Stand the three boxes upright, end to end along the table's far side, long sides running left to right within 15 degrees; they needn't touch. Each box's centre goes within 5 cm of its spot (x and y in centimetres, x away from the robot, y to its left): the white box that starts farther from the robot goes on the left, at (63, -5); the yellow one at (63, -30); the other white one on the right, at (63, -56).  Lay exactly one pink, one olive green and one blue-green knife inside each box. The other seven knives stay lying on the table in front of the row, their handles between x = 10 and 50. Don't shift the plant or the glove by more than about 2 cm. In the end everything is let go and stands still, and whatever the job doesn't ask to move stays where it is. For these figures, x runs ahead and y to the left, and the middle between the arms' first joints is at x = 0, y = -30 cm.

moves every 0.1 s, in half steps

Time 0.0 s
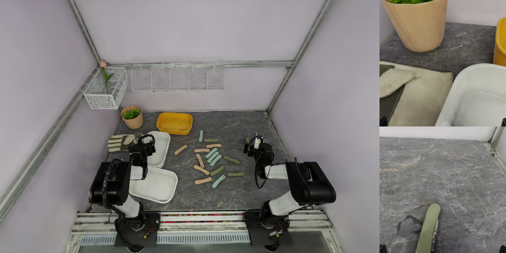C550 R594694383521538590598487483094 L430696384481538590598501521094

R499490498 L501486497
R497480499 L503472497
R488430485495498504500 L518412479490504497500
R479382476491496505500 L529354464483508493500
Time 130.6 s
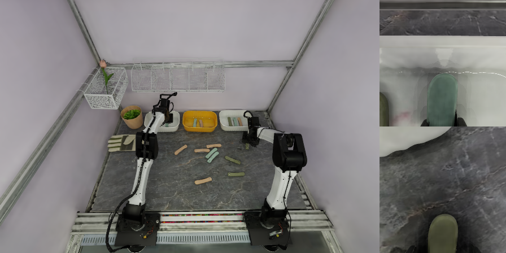C550 R594714402518591537595494469045 L460713442504587550600496499023

R502504516 L501516491494500500490
R502504516 L503516490
R502504516 L503514490
R502504516 L503512490
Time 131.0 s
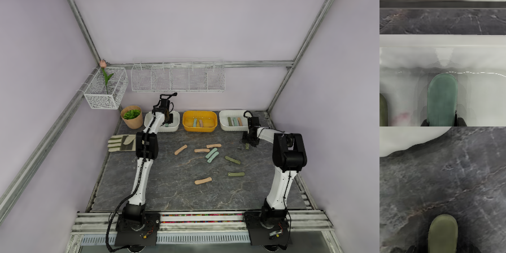C550 R594714402518591538595494469045 L460714442504587550600496500023

R502504516 L503512490
R503504514 L503512490
R502504510 L503512490
R501504504 L503512490
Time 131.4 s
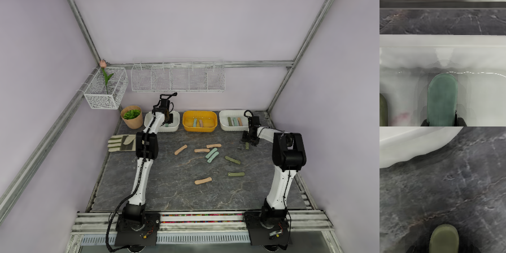C550 R595714404517591539595495470045 L460714442504587550600496499023

R498504501 L503512490
L503512490
R500504500 L500514489
R500504500 L502514489494500500490
R498504501 L502514489494500500490
L502514489494500500490
L502514489494500500490
L502514489494500500490
L502514489494500500490
L500514489
L501512491
L500510494
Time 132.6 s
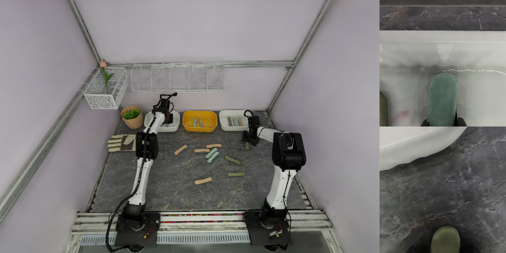C550 R594714404517591539595495470045 L460714442504587549600496500023

R501504497 L502510495
R501504497 L501506496
R501504497
R501504497
R501502497
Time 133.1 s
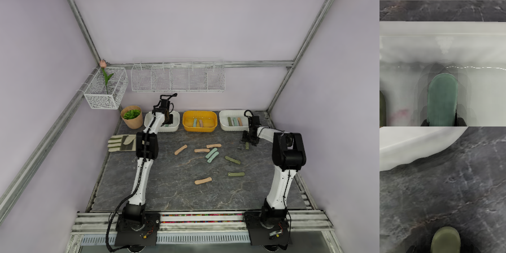C550 R594714404516591539595496470045 L460715441503588548600496500023

R501504497500500500460 L502500499500500500514
R501502497500500500460 L502500499500500500514
R502504495497500499475 L502500499500500500513
R502504493497502499479
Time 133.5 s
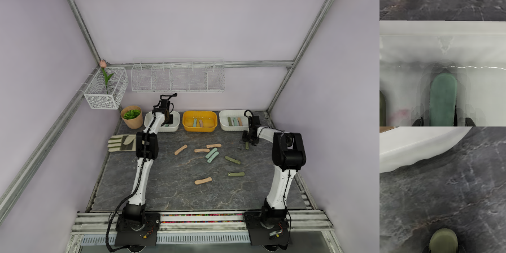C550 R594714405516590540595496470022 L460715441503588548600496500035

R502502495497502499479
R502504495497502499479
R502492493 L499490496
R502480493 L498476494
R500442489 L497440486
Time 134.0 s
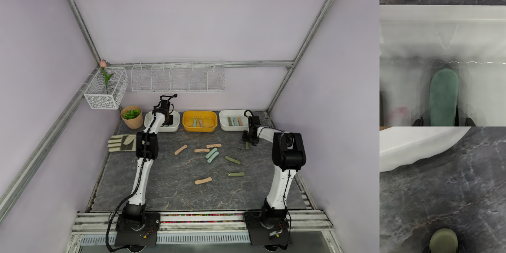C550 R594714405516591539595496470022 L460717440503589546600497500036

R500406487 L499398479
R495376491504500499490 L500366466504504499500
R489352493508498499490 L504340458506506500500
R461364510516490496490 L519350429504524501500
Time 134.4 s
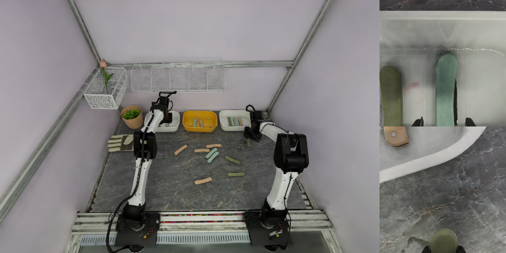C550 R594701405516591539595496470022 L459705435503589545600497499036

R435388521518484496490 L535376402499538503500
R388414538524472496490 L554410366493558505510
R361426550530466494490 L572420357496574501510
R348426568538466495490 L578446346500584500506
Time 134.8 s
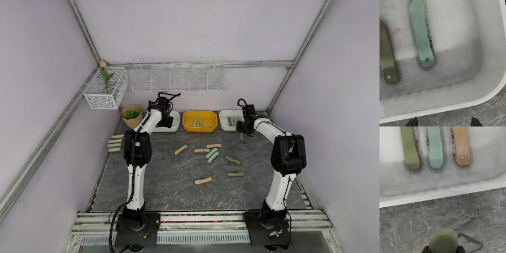C550 R576691410509587549599498485022 L465695412511593534597497475045

R348426585545468496490 L581462347503588497500
R349436595548472498490 L578488357507588495500
R350444597549474499490 L578506368510586492500
R348450597549478501490 L563512403512572491500
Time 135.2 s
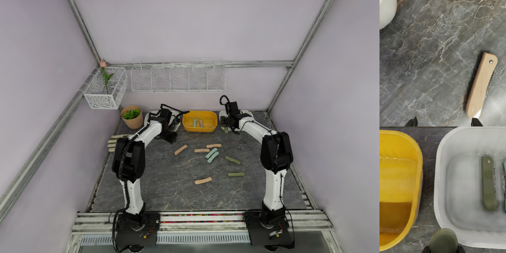C550 R550687421498576565600500504022 L474699384523595521580494440045

R344448599551480505490 L549508436514556491500
R359446591549484506490 L535488479516536490500
R372448582545488507490 L523476500516522490500
R417450560536494506490 L516466509514514491500
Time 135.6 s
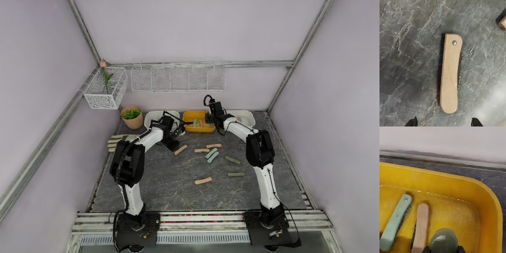C550 R527687432487564576599500516022 L478703378529594518568493427045

R452450543530498506490 L513466508512510491500
R482452526520502503490 L510468503510508492500
R492450520518504504490 L510468503508506493500
R498454518516504503490 L509470501509506495500
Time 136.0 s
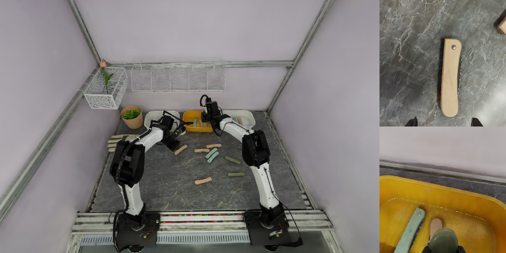C550 R522686435485560579598501518022 L479702379530594519567494426045

R500460513513504502490 L507470502509506495500
R500464511511504502490 L507470502509506495500
R500464511511504502490 L506470500507506495500
R500464511511504502490 L506470500507506495500
R500464511511504502490 L506470500506506494500
R500464511511504502490 L506470500506506494500
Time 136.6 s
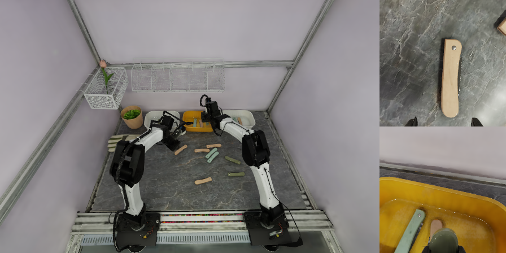C550 R522686435485559579598500518022 L479702379530594519567494426045

R500464511511504502490 L506470500506506494500
R500466511511504502490 L506470500507504495500
R501470508510504503490 L506470500507504495500
R501478504505502502490 L506474500507504495500
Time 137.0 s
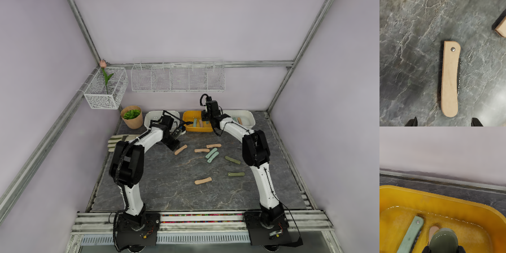C550 R523684437486556582599500516022 L479701379530593520567494426045

R501482502 L506480498505504496500
R500484500 L506482498503504497500
R500484500 L506482498503504497500
R499488498 L504482499503504497500
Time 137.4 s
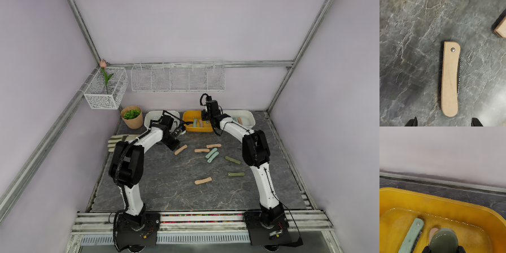C550 R523683437486556582599500516022 L479701379530593520566495425045

R499488498 L504482499503504497500
R499488498 L504482499503504497500
R500488500 L504482499503504497500
R499488498 L504482499503502497500
R500488500 L504484499
R501492497 L504486499
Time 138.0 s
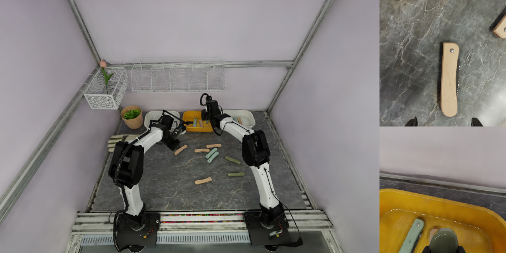C550 R523682437486555582599500516022 L479700379531593521566495425045

R501492497 L504486499
R501494497 L504488499
R501492497 L504488499
R501502502497502499490 L507498502
R502512506495504498490 L511508502
R504534516490506495490 L520530508
R507564519482508492490 L526552512
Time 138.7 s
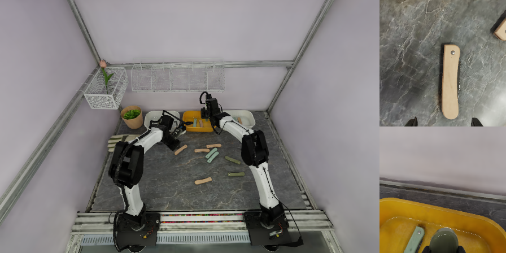C550 R522680440487553584599500515022 L480701380532592522566496425045

R509594518475510490490 L530572517
R511608513471510489490 L532586518
R513606506473510491490 L528582520
R516596503478510491490 L525568521
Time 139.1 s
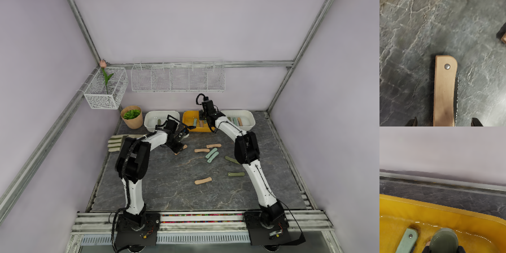C550 R521693444492561579599497512022 L484712381532592520565494424045

R517580500483508493490 L519550523
R515566501488508496490 L514542521
R515552499490506497490 L507532514
R512542498491506499490 L503526509
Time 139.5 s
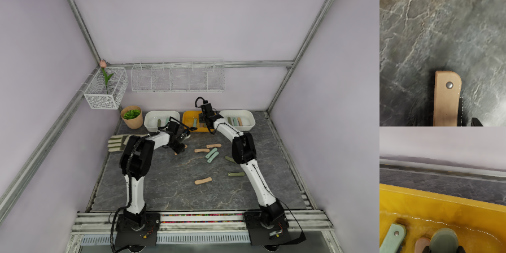C550 R522701445495564577599495511022 L486716383533592521565494424045

R510530498494504500490 L503520508
R508522499496504499490 L501518504
R508518497496504499490 L501520502
R508518497496504499490 L501520502
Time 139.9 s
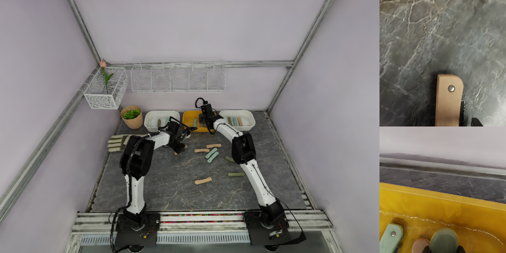C550 R522703445495564576599495510022 L487716384533592522565495424045

R508518497 L500520500
R508518497 L500520500
R508518497 L500520500
R508518497 L500520500
R507518495 L500520500
R507516495 L500520500
R505512496 L500518500
R505512496 L498510501
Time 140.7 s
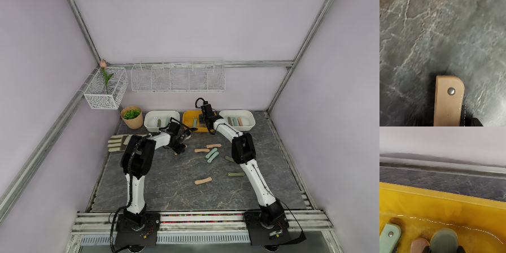C550 R522703445496565576599496509022 L487718384532592522565495425045

R503512497 L499504503
R503512497 L498504501
R505512496 L498504501
R505510496 L498504501
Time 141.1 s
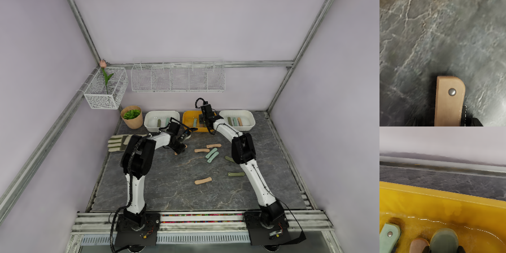C550 R522704445496565576599496509022 L487718384532592522566495425045

R505508496 L498504501
R503508497 L498504501
R503508497 L498504501
R503508497
R503508497
R503508497
R503508497
R503506497
R503504497
hold
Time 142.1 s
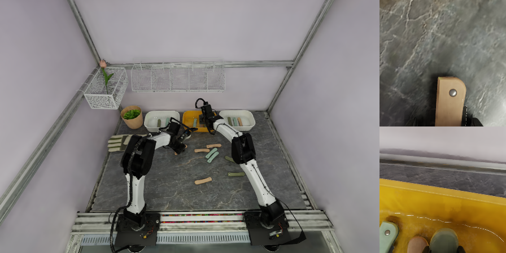C550 R523705445496566575600495509022 L487718384532592522566495425045

hold
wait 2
R501500497498500501515 L499502498500502500460
R501500497498500501515 L499502498500502500460
R499500498498500501513 L502504493497502499474
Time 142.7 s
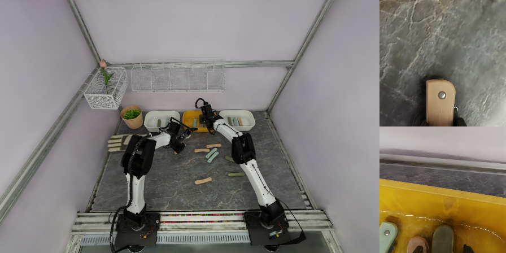C550 R523705445496566575600496508035 L487718385532592523566496425023

L501504491497502499478
L501502491497502499478
L501502491497502499478
R499490498 L501494491
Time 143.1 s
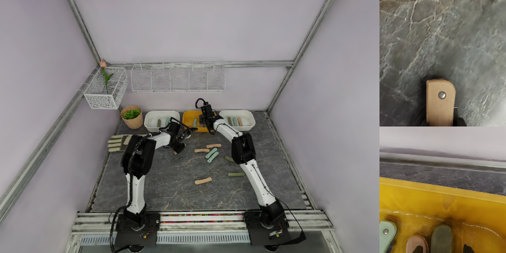C550 R523705445497566575600496508035 L487718385532592523566496425023

R501482497 L500484489
R503452490 L496452489
R505422485 L493420488
R507394478 L482394504501492497490
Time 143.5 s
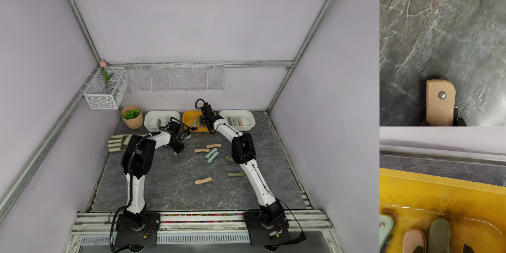C550 R524706443498569572599494508035 L486717383530593519566494425023

R508362476507498502500 L473370525509484497490
R510358469510498505500 L448360568519464495490
R515376459510498503500 L423366600525448493490
R519410446 L404382622529434492490
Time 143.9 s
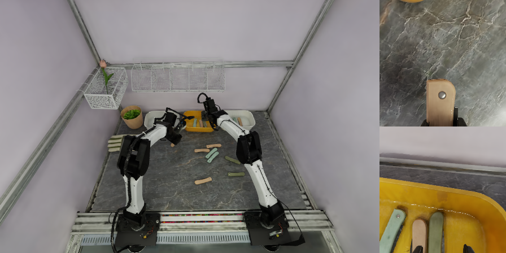C550 R526691438497568573600495508035 L479703394527591530578498437023

R518428445 L396394629531428491490
R517436452507498502500 L394414636530426489490
R511432460510498505500 L395434640531426487490
R504432477513498506500 L399446639533430484490
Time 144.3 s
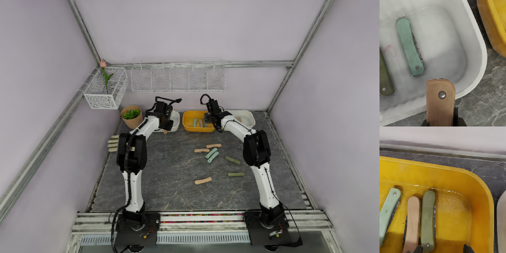C550 R530688430498570571599494508035 L464694416516586549595500469023

R502436487513500506500 L400446634534434481490
R496446495513500506500 L423450611533448484490
R496456495510500505500 L443454589529460487490
R498460494510498503500 L470480560521476493490
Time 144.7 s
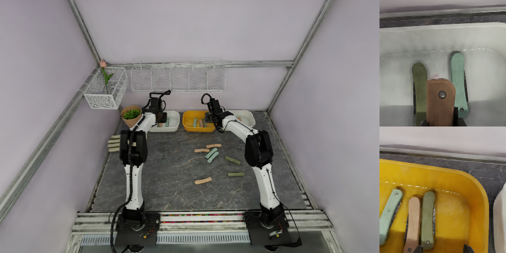C550 R531686430498569572600494508035 L453695431506580559600496495023

R496458495510498503500 L487500547513486495490
R496456495510498503500 L492522543506492498490
R497454497510498503500 L494534543502496499490
R497454497510498503500 L495536540498498501490
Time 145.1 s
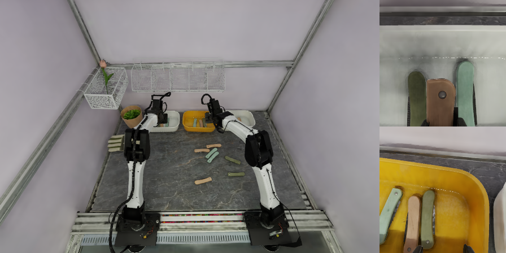C550 R531686430498569572600494508035 L453705437505582557600495498023

R497452497510498503500 L495534534496498501490
R497454497510498503500 L495524527494498500490
R495454498510498503500 L494518524494498500490
R497454497510498503500 L493504517
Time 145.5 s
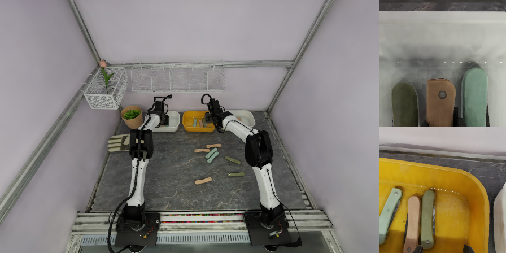C550 R531686430498569572600494508035 L453715440504585553600496499023

R497452497510498503500 L494498513498500501490
R497452497510498503500 L494492506
R495454498510498503500 L494492506
R497454497510498503500 L492492503
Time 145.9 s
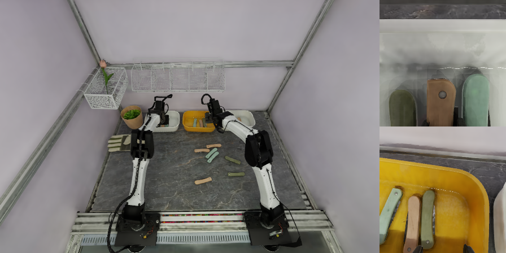C550 R531686430498569572600494508035 L453716442504585552600496499023

R497452497510498503500 L494492502
R497452497510498503500 L494492502
R497454497510498503500 L492490503
R495452498510498503500 L494492502
R495452498510498503500 L494492502
R497454497510498503500 L494492500
R497454497510498503500 L494492500
R495452498510498503500 L494492502
R497454497510498503500 L494492500
R497452497510498503500 L494490502
R495452498510498503500 L494490502
R495454498510498503500 L494492502
R497454497510498503500 L492490503
R497454497510498503500 L494490502
R497454497510498503500 L494490502
R497454497510498503500 L494490502
R497454497510498503500 L494490502
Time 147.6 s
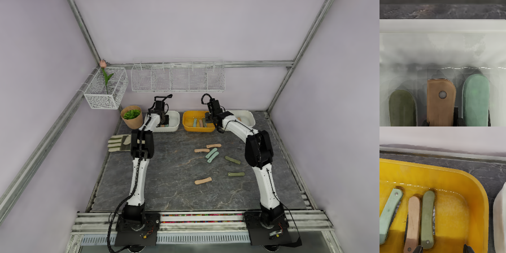C550 R531685429498569573600495508035 L453716442504585552600496499023

R495458498510498503500 L494492500
R496468499508500504500 L494490502
R496486499 L494492502
R495504498 L494490502
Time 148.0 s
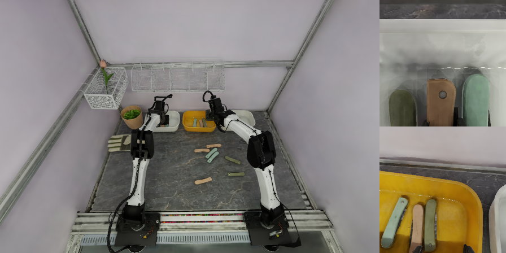C550 R531679430497565576600496508035 L453716442504585552600496499023

R497510497 L494492502
R495510498 L494492502
R495510498 L494492502
R495508498 L494492502
R495508498 L494492502500500500514
R495508498 L494492502500500500514
R495508498 L494490502502500499513
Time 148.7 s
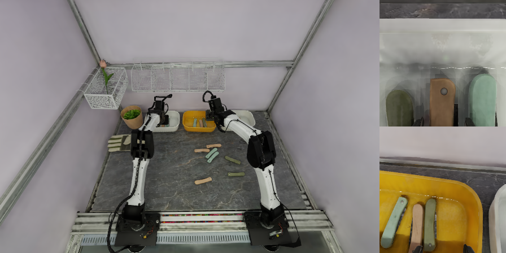C550 R531679430497566575600496508035 L452716442504586551600496500035

R495508498 L496490501
R495508498 L499490503
R495508498 L501490502
R497508499 L500480500
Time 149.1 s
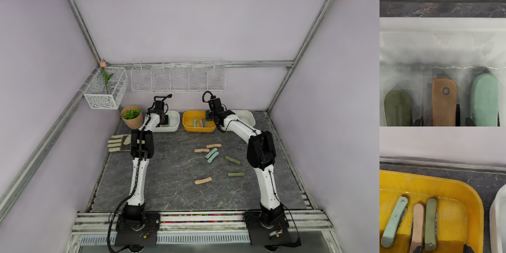C550 R530679429497566575600496508035 L452716441504586551600496500035

R497508499 L501472497
R497506499 L499440492
R497506499 L498408484
R498506501 L499378479
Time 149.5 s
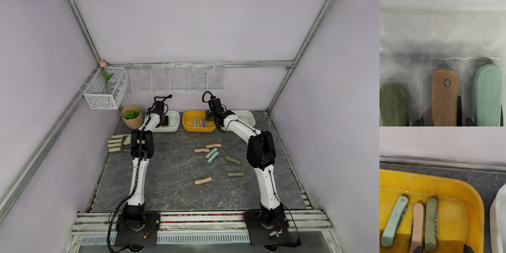C550 R530680429497566575600496508035 L452717440503587548600496500035

R498506501 L500344481508500499500
R500504500 L499332479515500499500
R500504500 L500342470516500498500
R498504501 L497366450513500500524
